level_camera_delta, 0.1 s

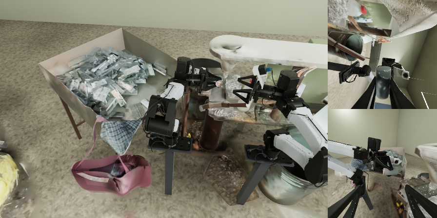R 320 628 741, -90 9 42, 43 6 90, 94. L 248 653 801, 100 8 2, 8 -99 15, 27. Camera 909, 0 72 69, 100 0 0

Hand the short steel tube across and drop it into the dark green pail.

R486491509509499505501 L512477472512513492473
